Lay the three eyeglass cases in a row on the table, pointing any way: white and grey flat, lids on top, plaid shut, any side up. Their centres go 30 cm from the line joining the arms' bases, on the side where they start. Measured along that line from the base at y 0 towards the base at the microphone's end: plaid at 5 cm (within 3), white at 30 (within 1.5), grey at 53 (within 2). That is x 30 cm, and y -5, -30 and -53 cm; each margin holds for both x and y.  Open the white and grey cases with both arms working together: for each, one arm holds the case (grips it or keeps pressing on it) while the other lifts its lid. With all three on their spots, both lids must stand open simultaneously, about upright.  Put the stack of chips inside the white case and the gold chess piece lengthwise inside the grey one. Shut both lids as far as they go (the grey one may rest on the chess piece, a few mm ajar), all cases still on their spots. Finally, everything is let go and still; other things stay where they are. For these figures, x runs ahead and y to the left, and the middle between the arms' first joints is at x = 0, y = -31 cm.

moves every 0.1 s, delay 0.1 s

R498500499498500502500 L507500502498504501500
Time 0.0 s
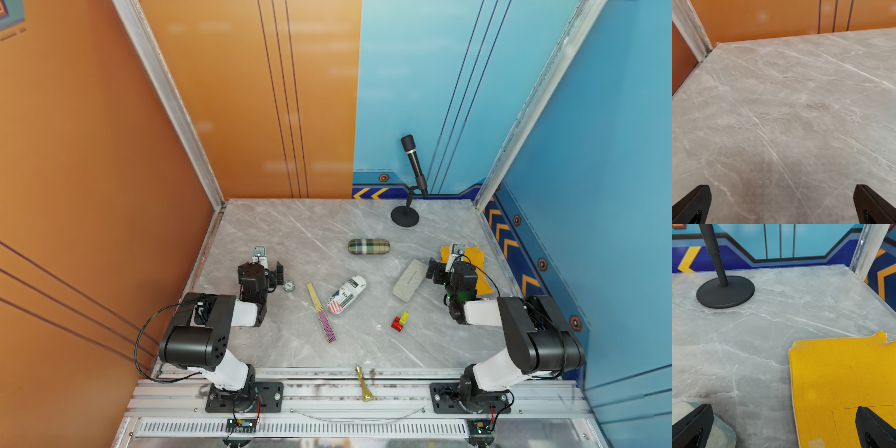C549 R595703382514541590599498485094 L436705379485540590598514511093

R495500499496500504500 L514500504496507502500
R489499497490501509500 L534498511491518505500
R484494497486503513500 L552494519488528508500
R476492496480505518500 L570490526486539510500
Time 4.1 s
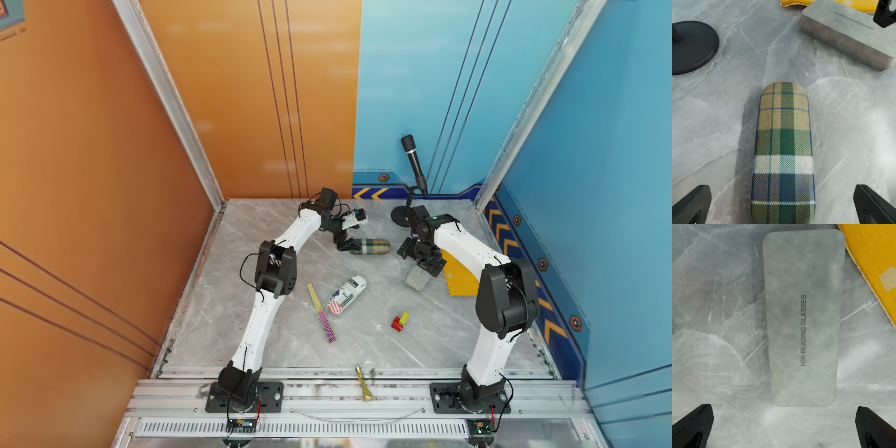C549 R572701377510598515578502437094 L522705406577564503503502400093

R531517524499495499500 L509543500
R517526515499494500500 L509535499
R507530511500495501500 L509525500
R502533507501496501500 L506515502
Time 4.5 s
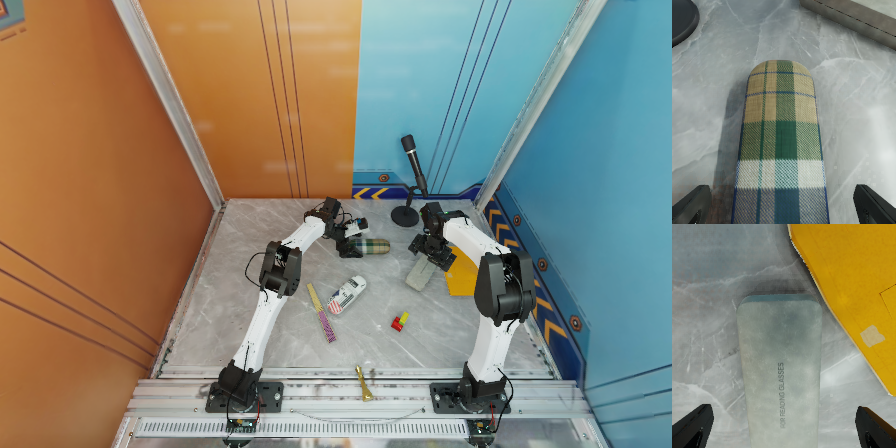C549 R580707383511598514579500438094 L525716405577564501500501400093

R501536503500497501500 L502511502
R502533502 L499510501499498500494
R502528503 L498510500498498501494
R502519503 L497510499497498501488
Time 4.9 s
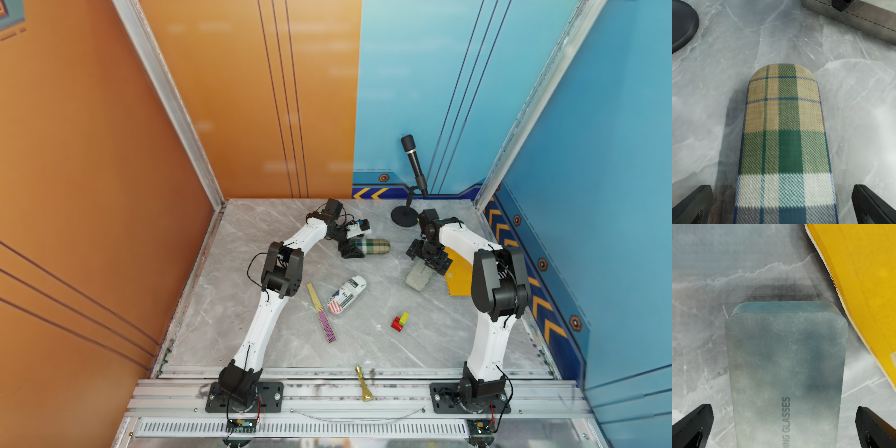C549 R580716384511598514580500439094 L526716406577563502500503400088

R502513501 L498508499497498501488
R502510499499498501494 L498508499497498501488
R502509497499498501494 L498509499498499501488
R503509495498499501488 L498508499498499501488
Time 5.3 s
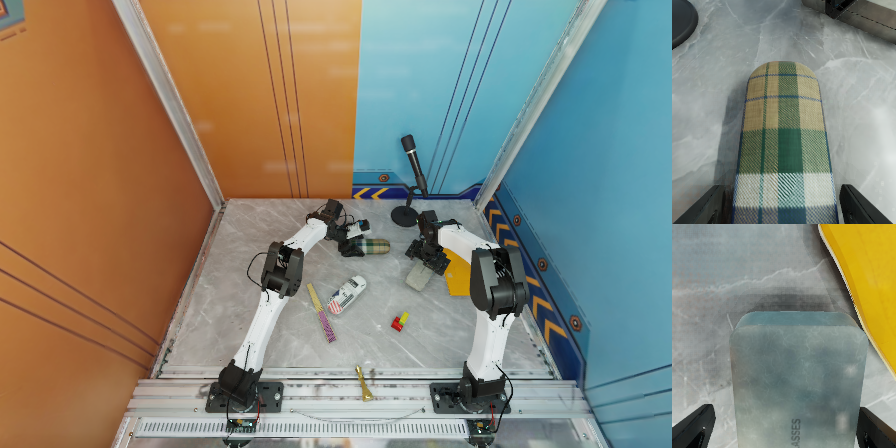C549 R580717386510598516580501440090 L526717406577563502501502400072

R503509495498499501488 L498505500499499501488
R503508495498499501488 L499502500500500501488
R503507496498499501488 L499500500500500500488
R501505497498499500488 L500500500500500500494
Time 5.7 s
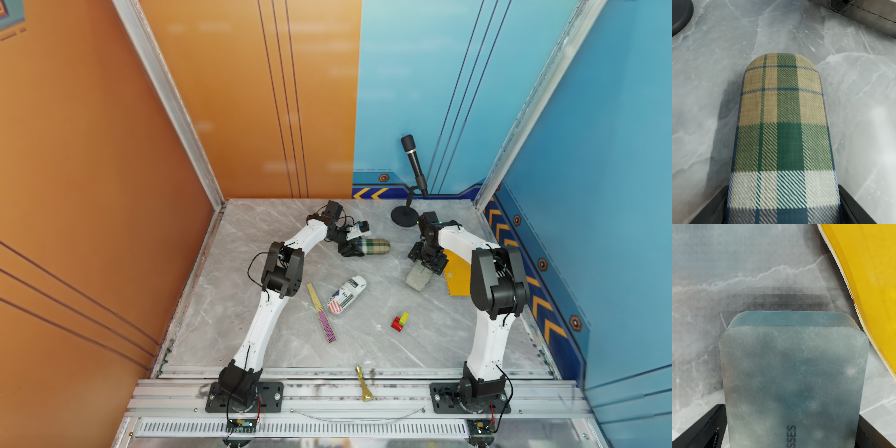C549 R581718385510598515580501440070 L526719406577564501501500400061

R500503499499499500488 L499500500500500500494
R499501499500500500488 L500500500500500500494
R499501500500500500488 L500500500500500500504
R499501499500500500494
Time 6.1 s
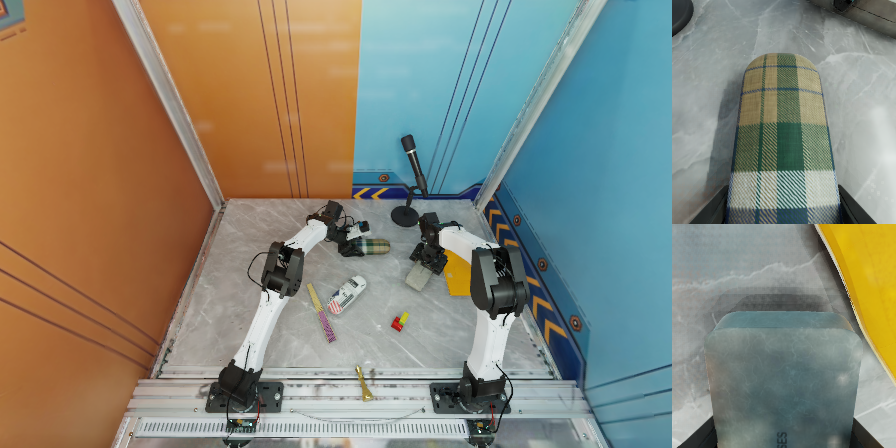C549 R581719384510598515580501440065 L526719406577564501501500400061

R499501499500500500494
R499501499500500500494
R499499500500500500504 L500497500
R500497500 L500495500
R500491499 L500488500
R500484499 L499481499500499501500
R499479493499506501500 L492472493496493505500
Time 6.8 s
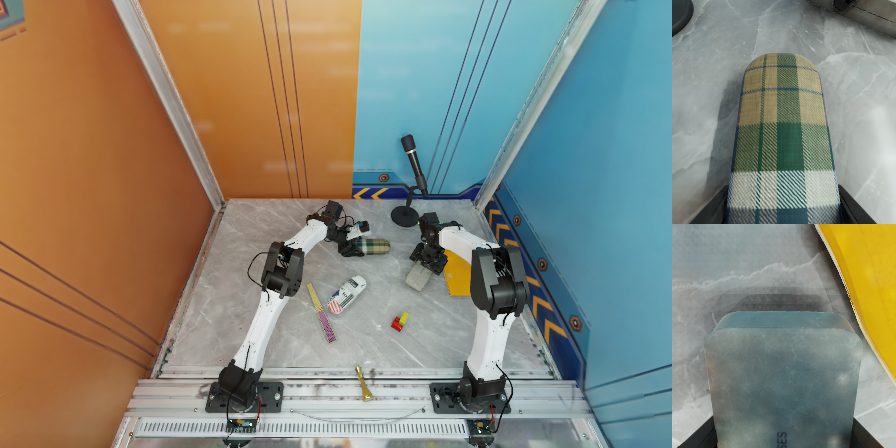C549 R581719384510598515580501440065 L525719405577564501501500400061

R498473489500512501500 L484463488492487509500
R496472476500526502500 L467453477485474517500
R494471466501538502500 L456445470481463523500
R492473456502549501500 L446442464480451527500
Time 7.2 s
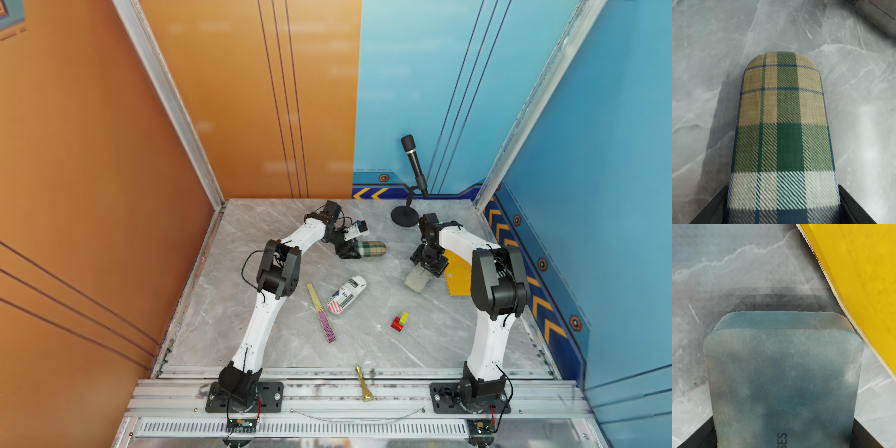C549 R580717379510599509570499428065 L518715398566575502521484403061

R493477450503556500500 L440442463482443529500
R496483455503555498500 L435453460487436529500
R499487460504552497500 L431463459492431529500
R501491475505540496500 L427474458499428528500
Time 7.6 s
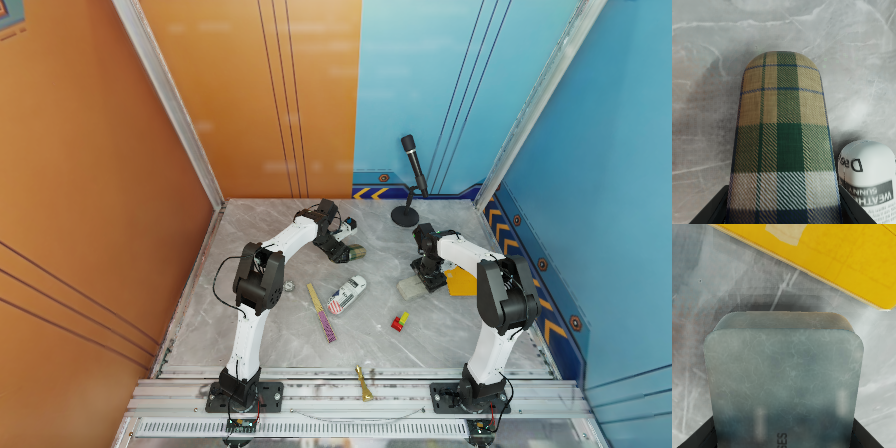C549 R577716365512599502535498406065 L503705385539591512566481427061

R503495484505530496500 L425479460506426527500
R504496495505519497500 L424480462517426523500
R504497501506512497500 L423478464526427522500
R504497501504507498500 L423476466537429518500
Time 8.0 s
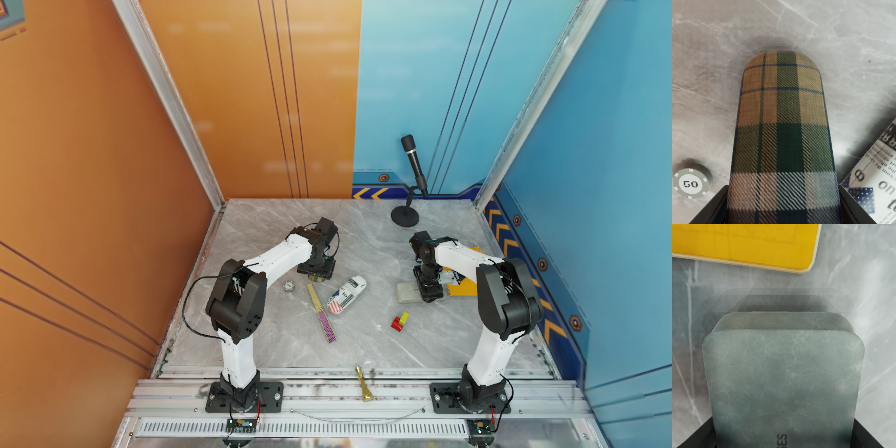C549 R577718359514599499509498400065 L483705366498598521599505484061

R504497500503505498500 L424473470546432516500
R504498500502504498500 L430480475551441511500
R504498500502503498500 L436485481553449508500
R504498500502503498500 L452499492547462505500
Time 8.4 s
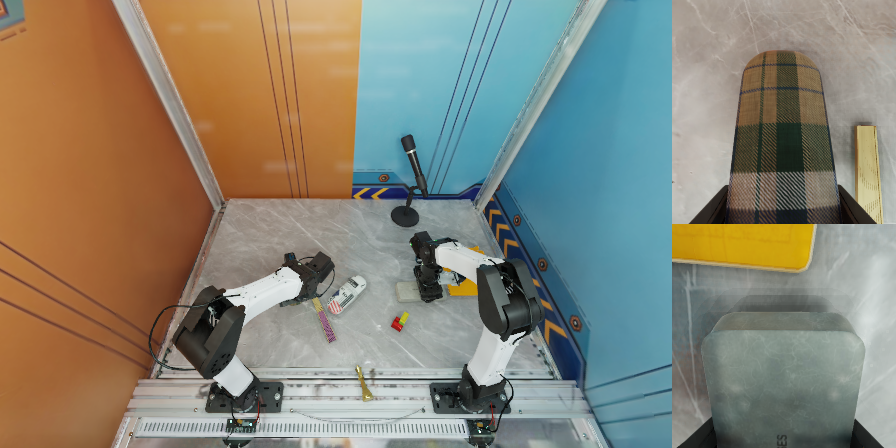C549 R577719360514599501507500400065 L459707347459583539585519550061

R503498499502503498500 L466508501540472503500
R503498499502503498500 L483511511531483502500
R504498499502503498500 L492512515523490501500
R504498500501502498500 L497506517518494501500
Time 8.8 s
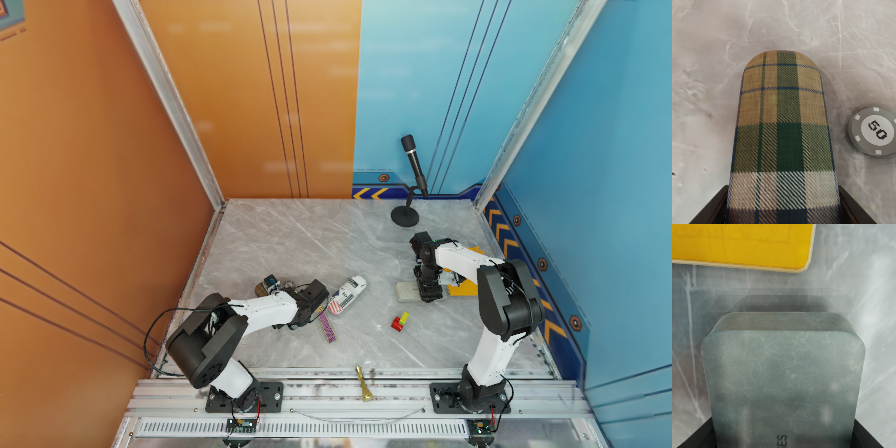C549 R577719360514599502506501400065 L452717344448572546572507569061

R503498499 L498500515515497502500
R503498499 L499498511510498502500
R503498500 L498498507507499502500
R503498500 L498498505505499502500
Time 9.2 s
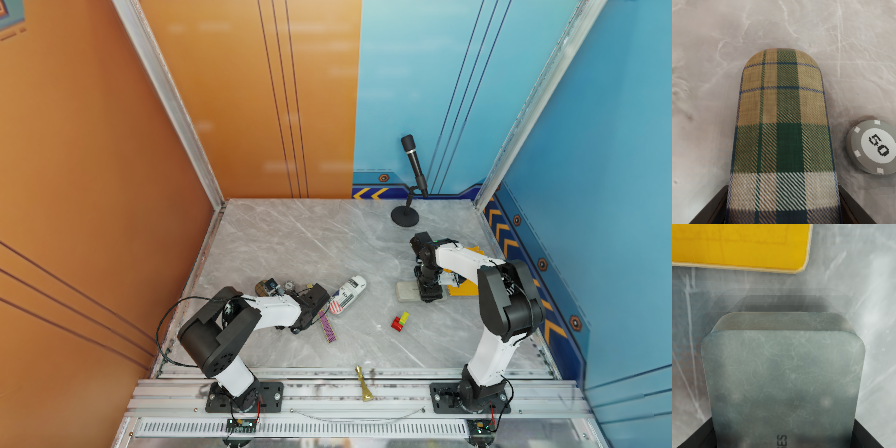C549 R577719359515599502505501400065 L452719347446567552570501571061

R502498500 L498498503504499502500
R502498500 L498498502503499501500
R502498500 L498498501
R502498500 L498498501
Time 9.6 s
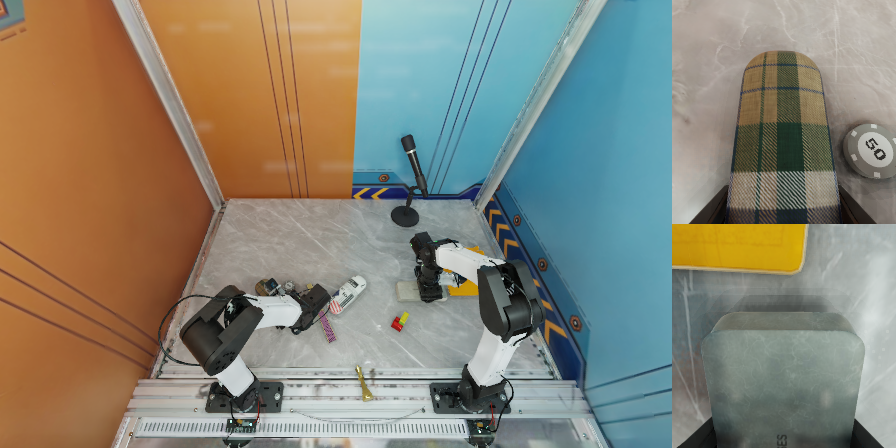C549 R577719359515599502504501400065 L452719348446565553570500571061

R502498500 L498498501
R502499500 L498498501
L498498500
L499498500
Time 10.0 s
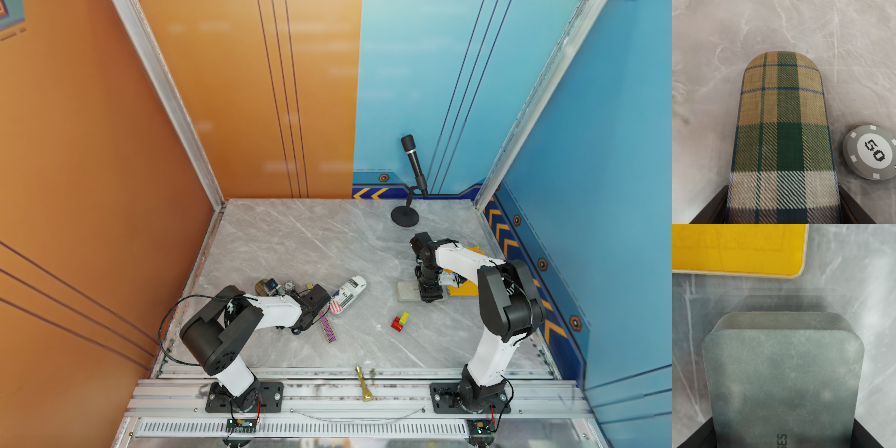C549 R577719359516599502504501400065 L452719348446565553570499572061

L499498500
L499498500
L499498500
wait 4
L499498500500500501521
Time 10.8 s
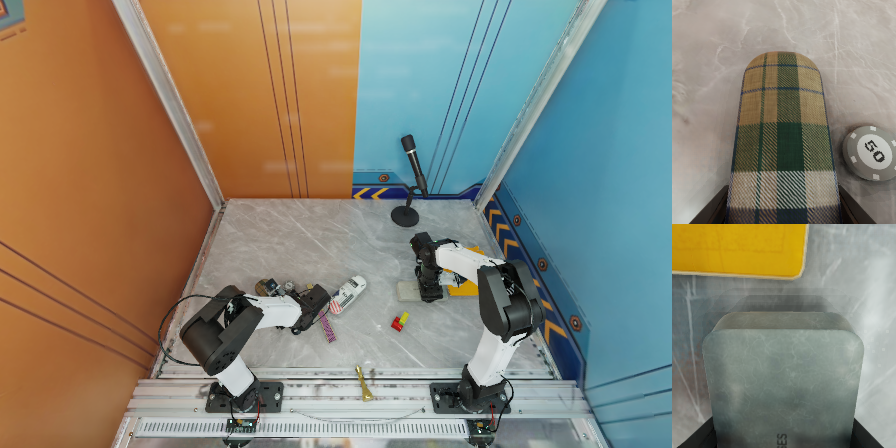C549 R577719359516599502504501400065 L452719348446565553570499572061

L499498500500500501521
L500496500500500501514
L501493499
L503486496
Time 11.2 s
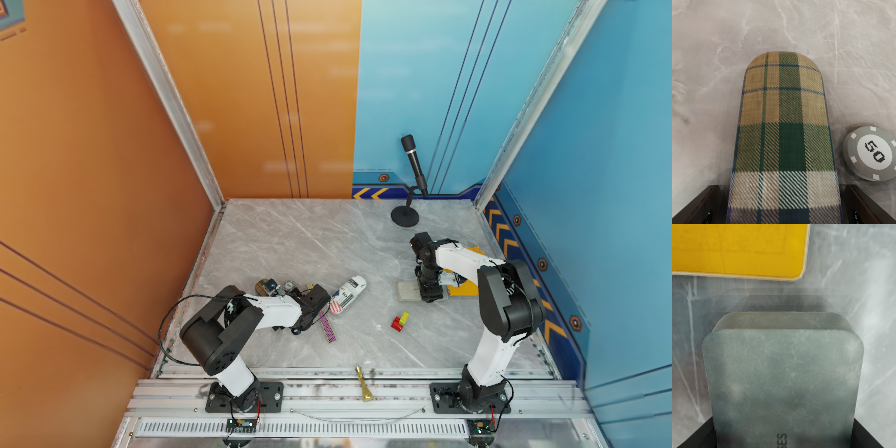C549 R578719359516599502504501400065 L451719348446565553569499572080

L506478495
L511470494500501500500
L513466493
L522469493494506498500
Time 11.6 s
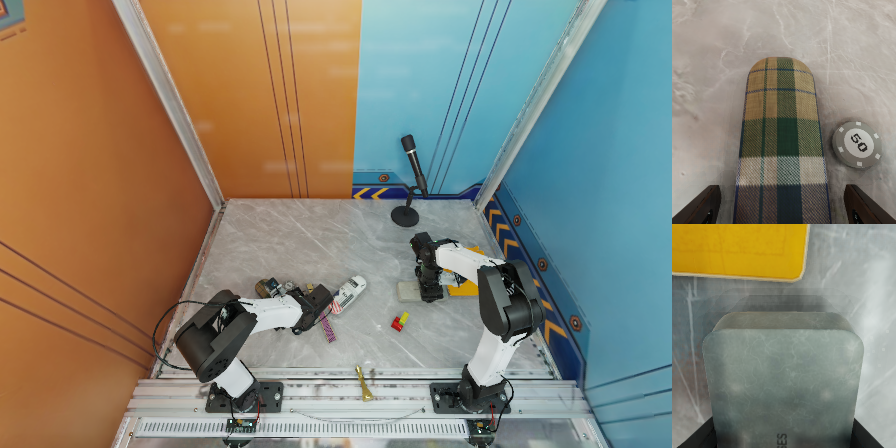C549 R578718359517599502505501400065 L455712346447565555570497571080

L531473494489511496500
L550480498483522492500
R498499501 L566487501478532488500
R498499501 L579493503477544487500
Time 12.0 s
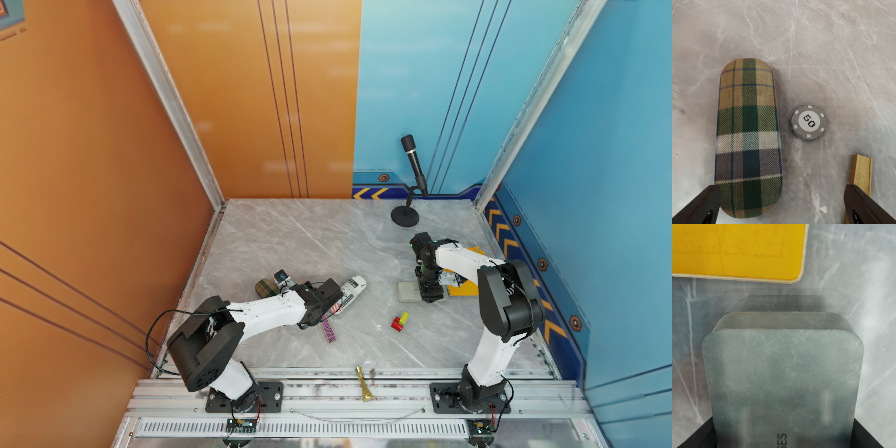C549 R578718359517599502505501400065 L468704347461573556580497560080

R498499501 L587496504479552485500
R498499501 L595498506486560484500
R498499501 L601497509493565482500
R498499501 L606495511502570481500
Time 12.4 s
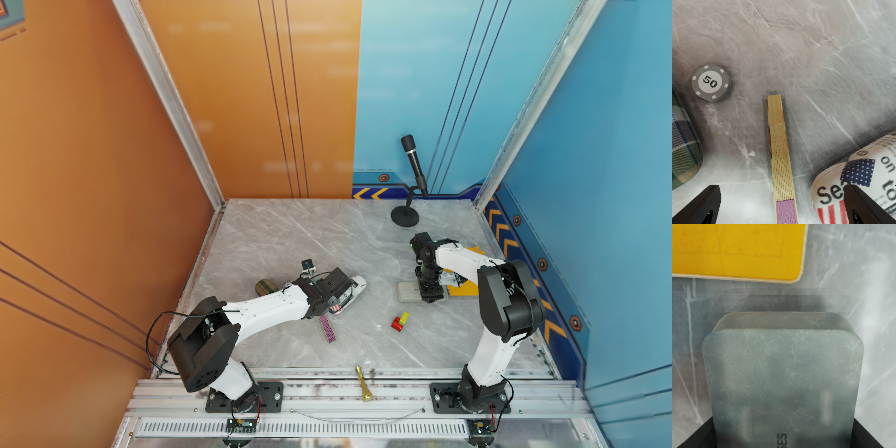C549 R578718359517599502505501400065 L490705349498585552598492517080

L610493513509572480500
L612489514519574479500
L612485514527574477500
L609482514536572476500
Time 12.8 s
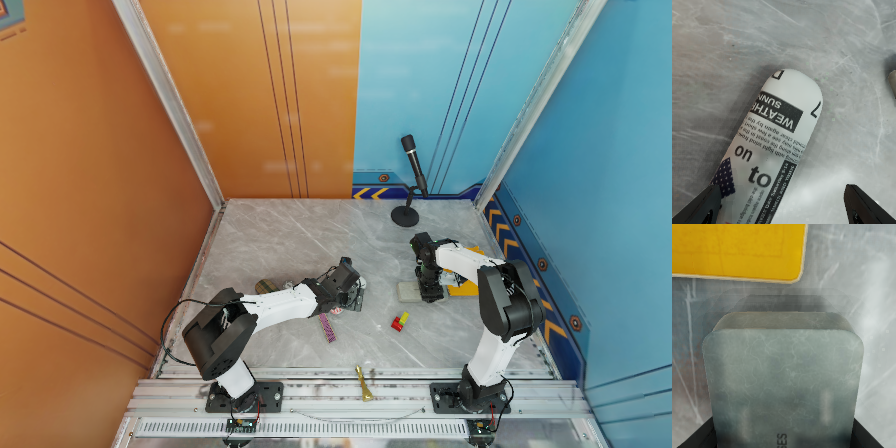C549 R578718359517599501505501400065 L517708352541580544587480455080

L608480513541570473500
R499499502 L500500500500500500500
R499499502 L500500500
R499499502 L505500501
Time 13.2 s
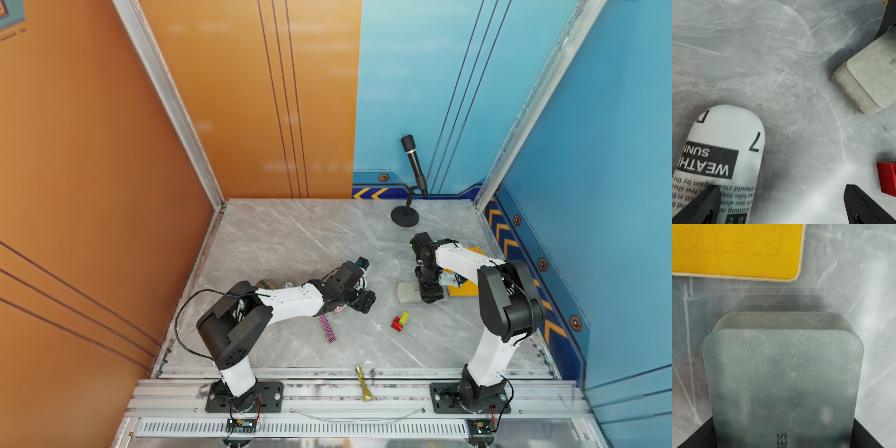C549 R578718359516599501505500400065 L522708353550576542579480442080

R499499502 L505500501
R500499502 L505500501
R500499502 L505500501
R500499502 L505500501
R499499502 L505500501
R499499502 L505500501
L504500501
L503500501
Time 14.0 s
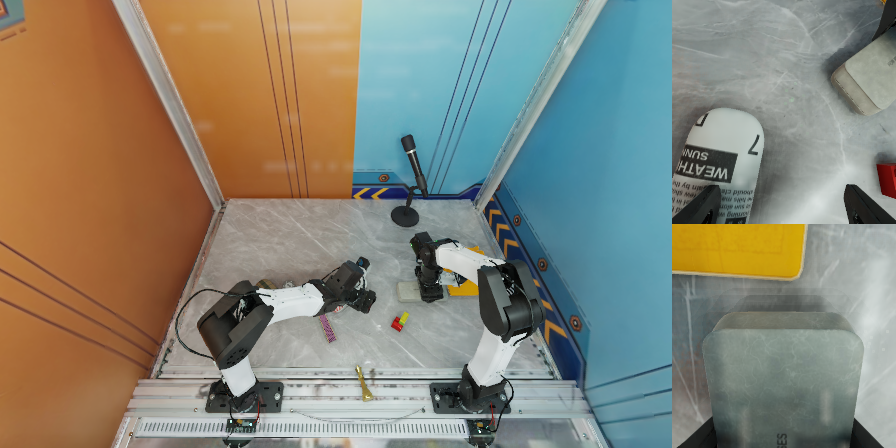C549 R578718359516599501505501400065 L523708353551575542578480441080

hold
hold
hold
hold
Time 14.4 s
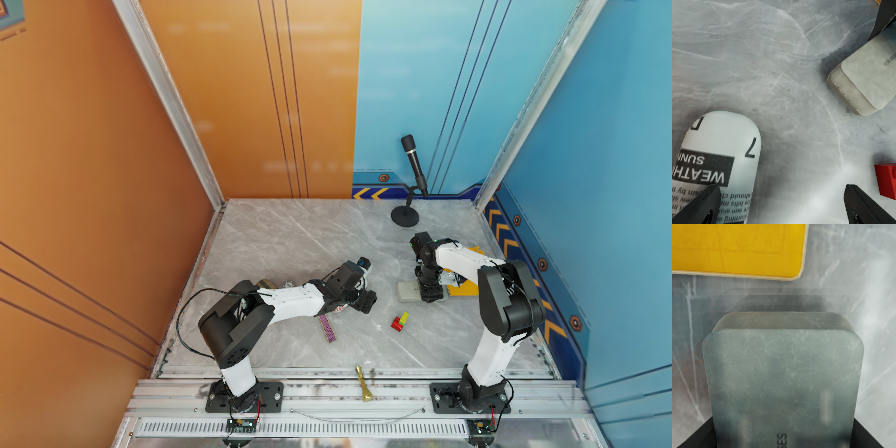C549 R578718359516599501505501400065 L524708353552574542577480440080

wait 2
L500497501
L500495501
L503488501
L505481501501500500500
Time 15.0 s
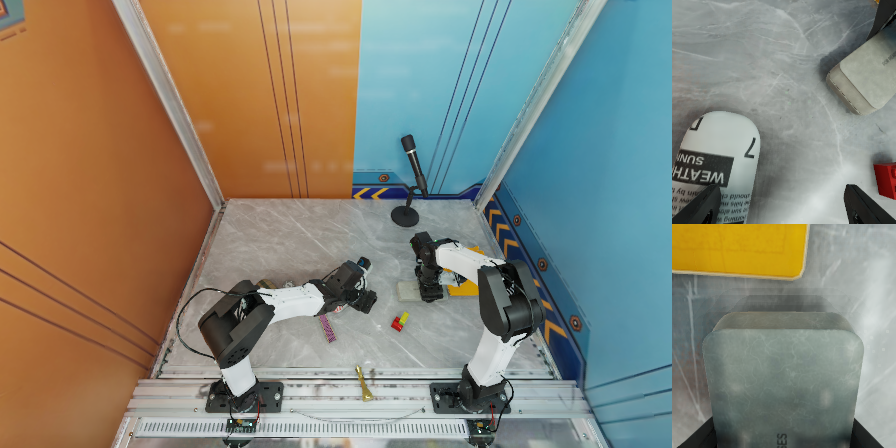C549 R577718359516599502505501400065 L524708353552575541577479440080

L515475501504507497500
L522473500507513495500
L535476500513523492500
L546479501518531488500
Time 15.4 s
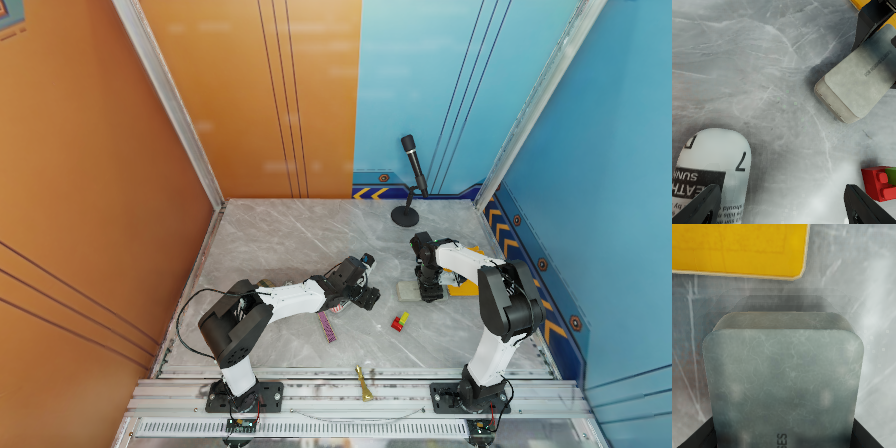C549 R577718359516599502505501400065 L528703354557572539571480433080

L555482503523536485500
L559480504527538483500
L555478505528534482500
L550477505527529482500
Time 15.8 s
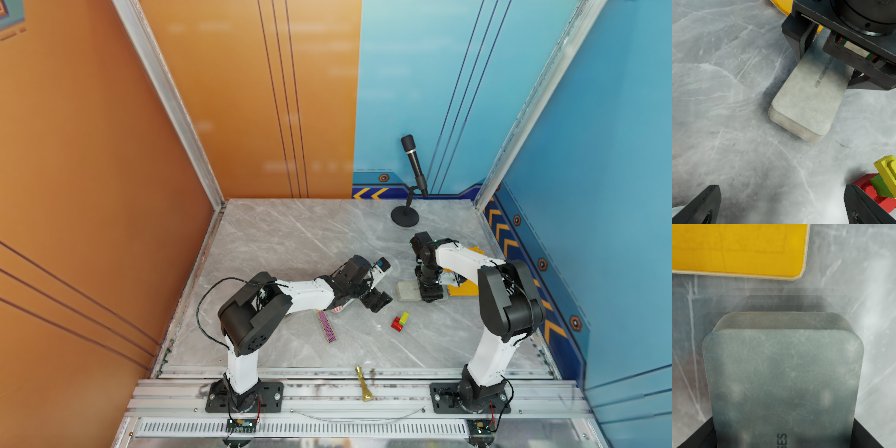C549 R577718359516599502505501400065 L542706355575560528543487411080

L538484504522521485500
L529492504516514488500
L522497503511508491500
L518499502508505493500
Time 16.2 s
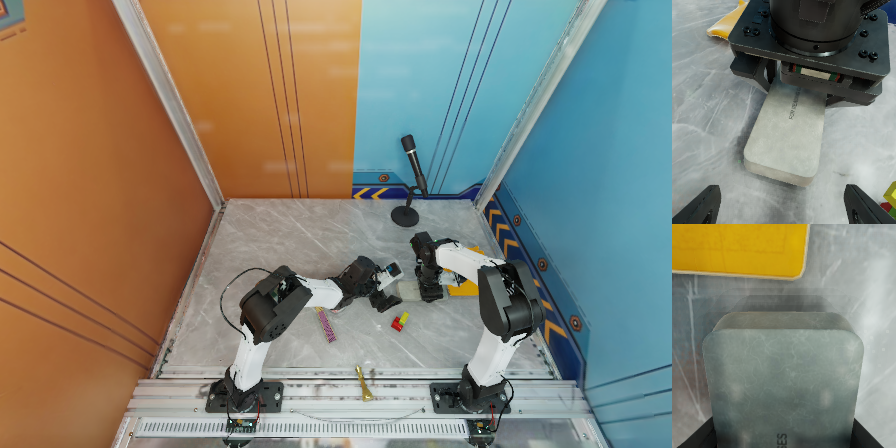C549 R577718359516599502505501400065 L550710356584550522527497404080

L515495502506503494500
L514491501505503494500
L512487500505502495500
L511485499504502495500
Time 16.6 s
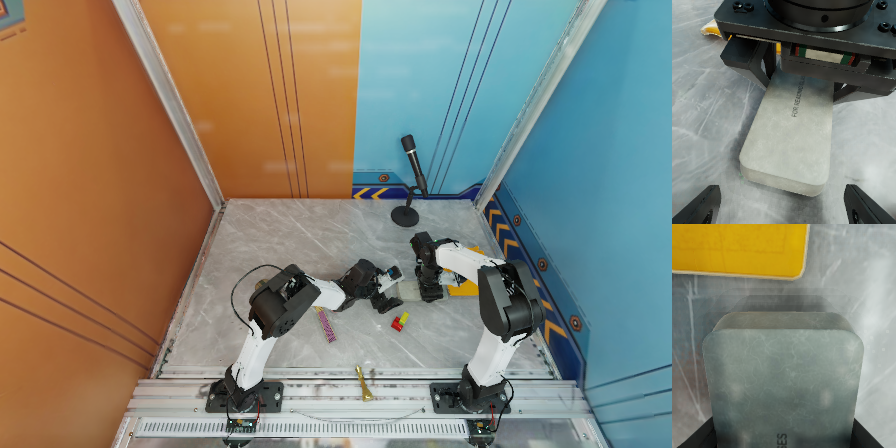C549 R577718359516599502504501400065 L552713358585548523527498404080

L509485498504502496500
L509486498503502496500
L509487498503502496500
L508487498503502496500
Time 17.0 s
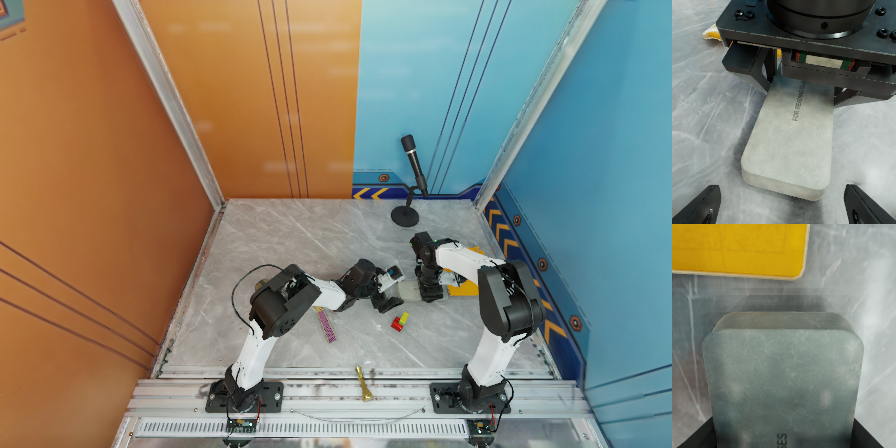C549 R577718359516599502504501400065 L552712358585547523526499404080

L507488498503502497500
L505491497502501498500
L503494498
L501495500
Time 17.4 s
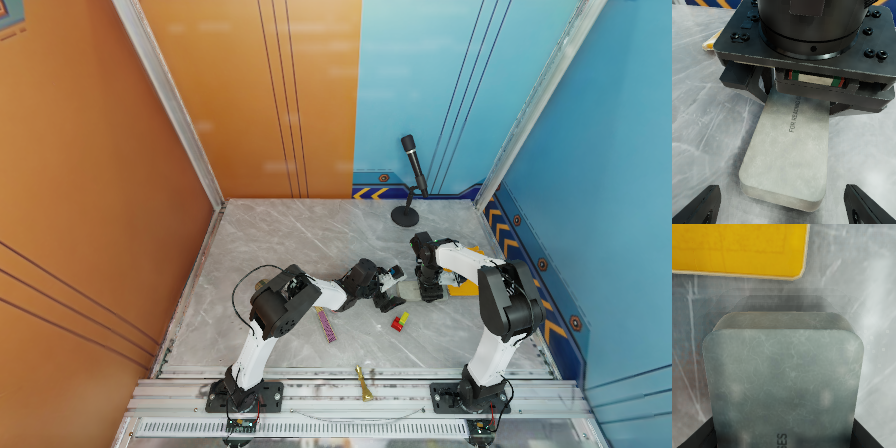C549 R577718359516599502504501400065 L554711357586545523525500403080

L500496501
L500496501
L500496501
L499496501
L500497501
L500496501
L500497500
L500497501
L500497501
L500497501
L500498501
hold
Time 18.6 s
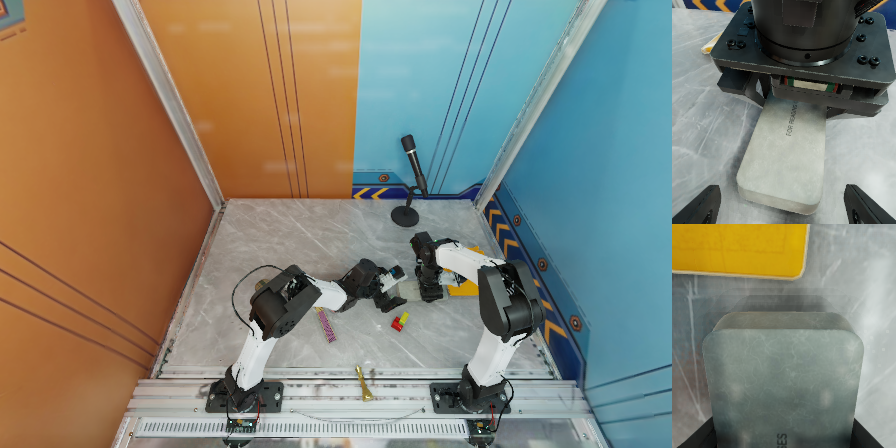C549 R577718359516599502504501400065 L554710357587544523525501403080

hold
hold
hold
R500500500500500500520 L500503500
R501500500500500500520 L501506501
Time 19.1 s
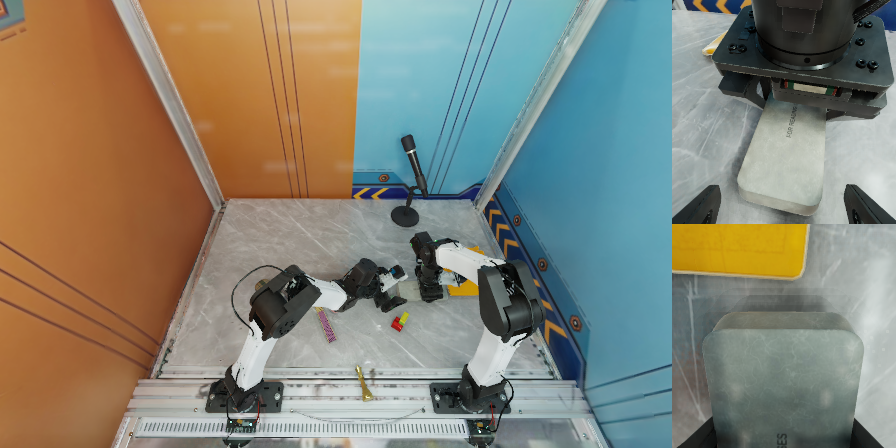C549 R577718359516599502504501400070 L554709357587544523525501403080

R500499500500500500513 L502513502499500501500
L504520503
R500498499 L504527503
R500496499 L504536502497501502500
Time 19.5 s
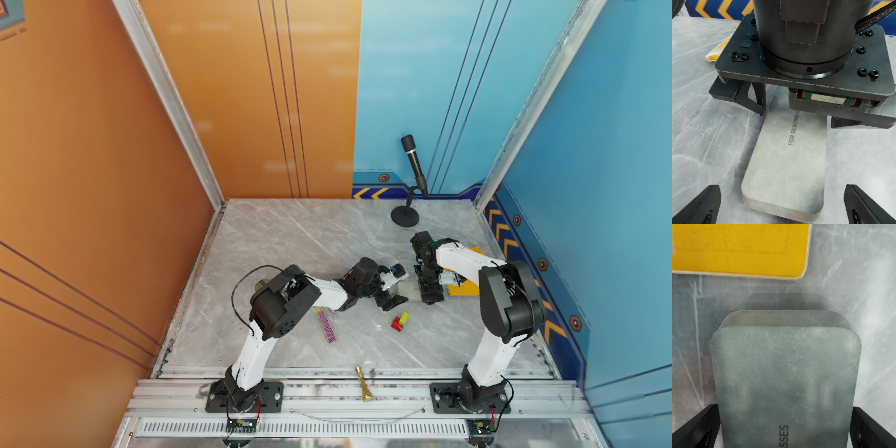C549 R577717360516599503504502400084 L556708359588542524525502403080

R500494498 L501539500496501503500
R500492497 L501534499497501503500
R500493496 L501525497498501502500
R500495496 L502521498
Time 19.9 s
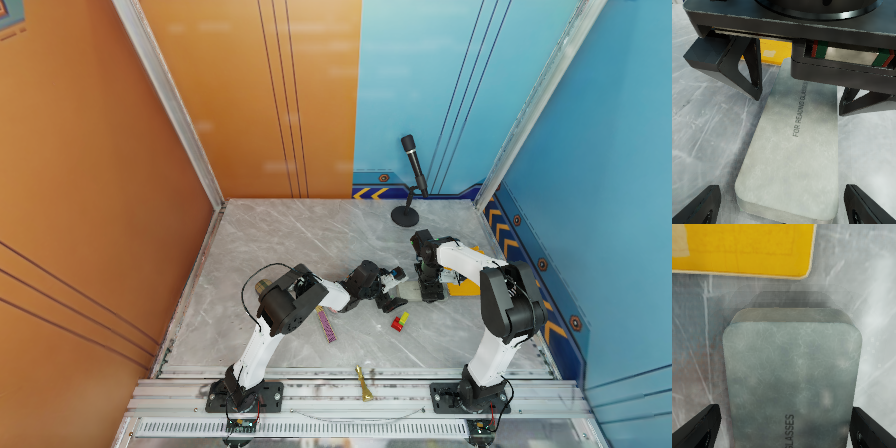C549 R577715361516599504504503400084 L556715359587544523525501403080

R500498496498500499495 L501520498498501502495
R501500495498500499495 L499521498497500502495
R501500496498500499494 L498522497497501502494
R501500496498500499494 L498522496497501503494
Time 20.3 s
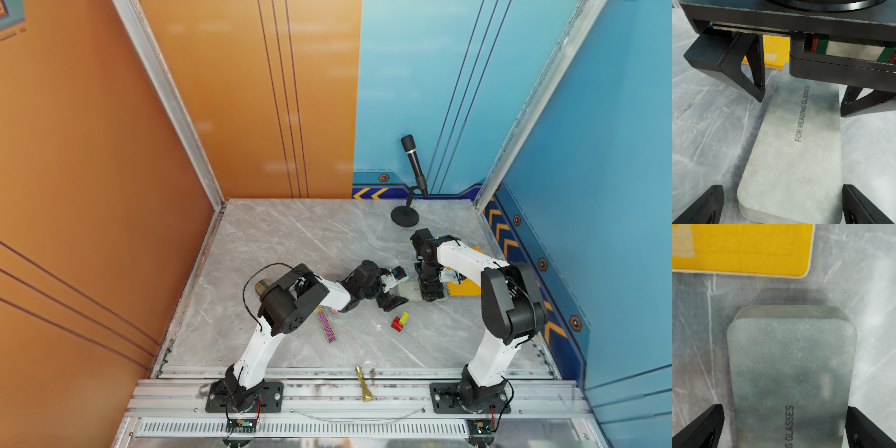C549 R577715360516599503504503400078 L557714360587542523525502403075

R501500496498500499494 L498523496497501503494
R501500497499500499494 L498523495497501503494
R501501498499500499494 L498520496497500503494
R501501499499500500494 L498512497498500502494
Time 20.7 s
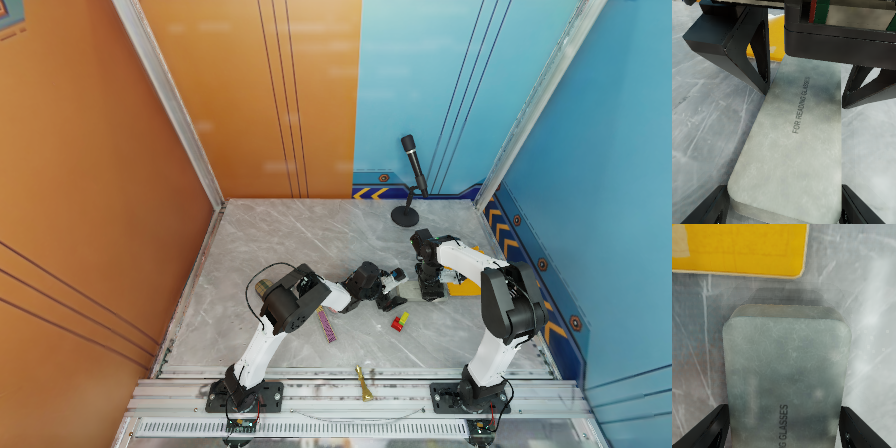C549 R577715360516599502504502400069 L557717359587544523525501403067

R501500500500500500494 L498508497498500502494
R501500500500500500494 L498508497498500502495
R501501500500500500494 L498508498498500502495
R501501500500500500495 L498507498498500502507
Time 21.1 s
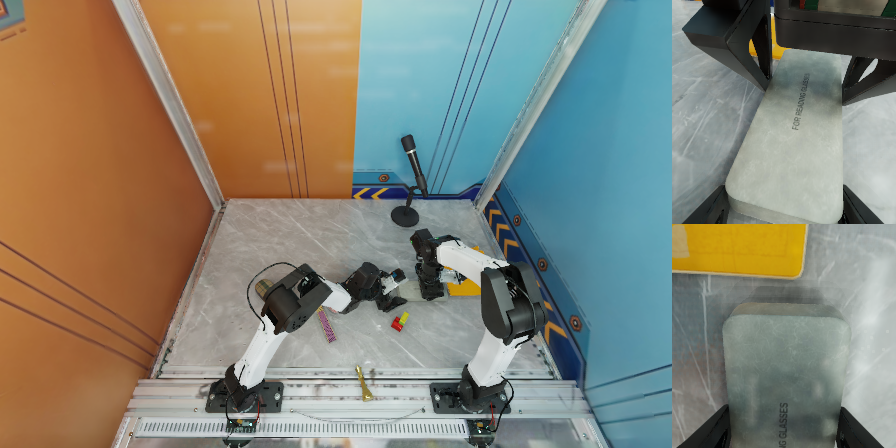C549 R577715360516599502504501400065 L557717359587543522524501403067

R501501500500500500495 L498507498
R500501500500500500507 L498507498
L498507498
L498507498
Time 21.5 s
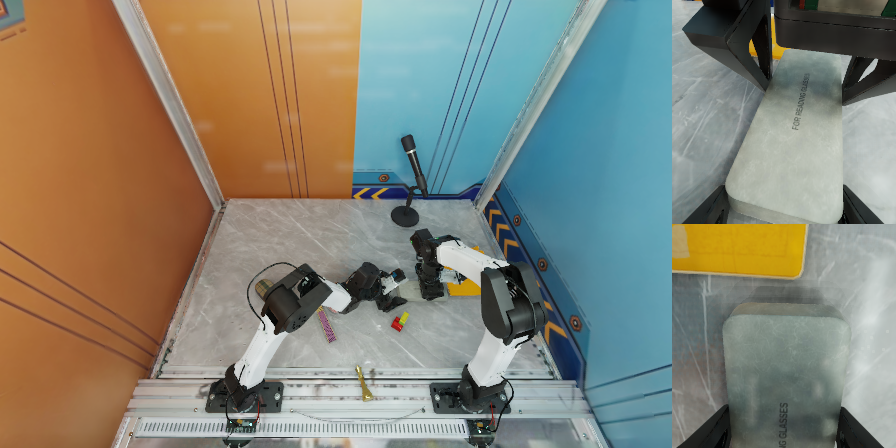C549 R577715360516599502504501400065 L557717359587543522524501403067

L498507498
L498507498
L498507498498500502514
L498507498498500502511
L499503499499500501506
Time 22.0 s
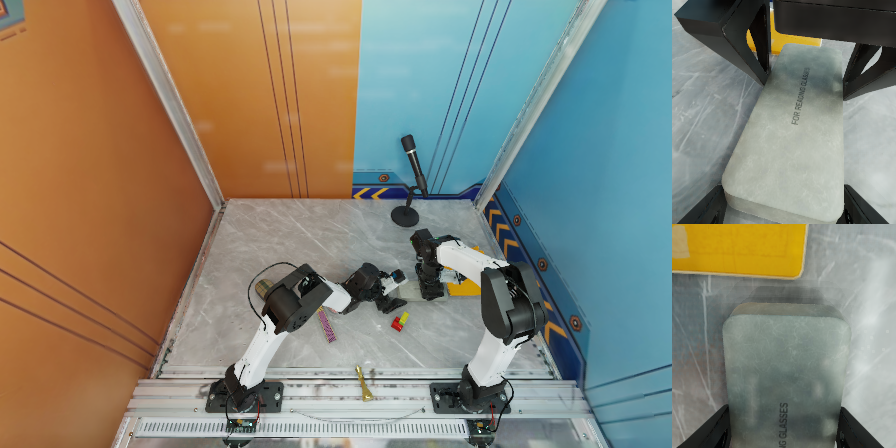C549 R577715360516599502504501400065 L557719359587545521524500403079

hold
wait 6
L499500500500499500495
L499499500500499500495
L499499500500500500494
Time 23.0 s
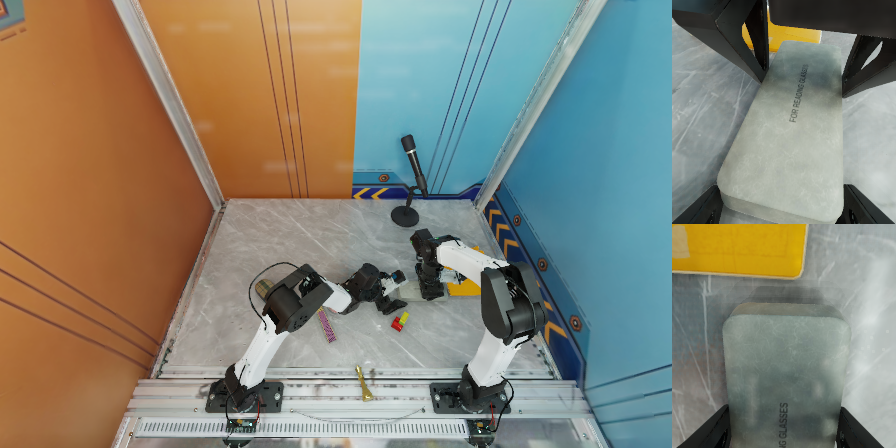C549 R577715360516599502504502400065 L557719359587545522524500403074

L499500500500500500494
L499500499500500500494
L500499498500501500494
L499500498500501500494
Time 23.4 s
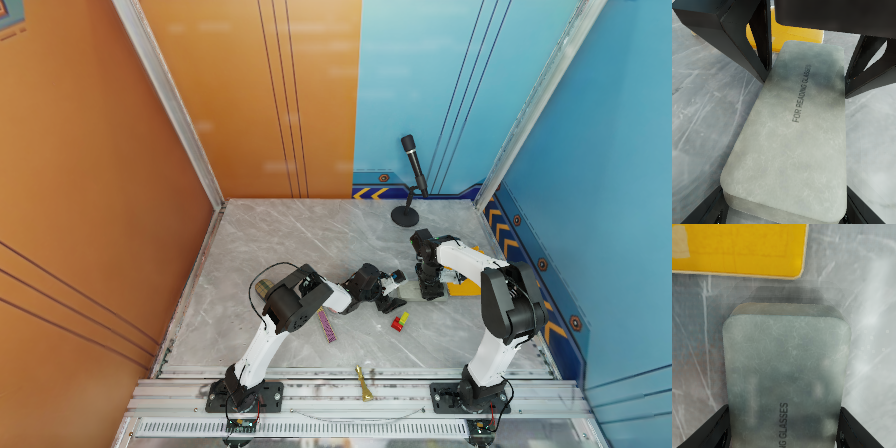C549 R577715360516599502505501400065 L556719359586545523525501403067

L499500498500501500494
L500499498500501500495
L500500498500501500495
L500500498500501500507
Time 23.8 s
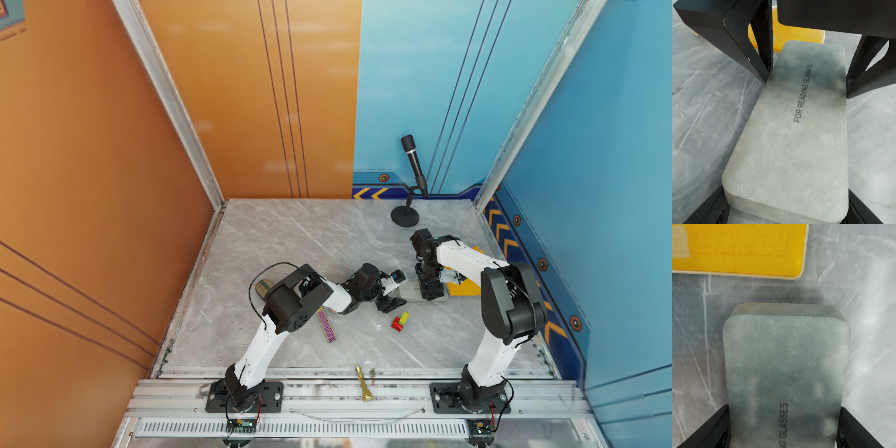C549 R577715360516599502505502400065 L556719359586545523525501403067

hold
L500499498
L500499498
hold
R500500500497500500500
R500499500495500500500
R500497501488500499500
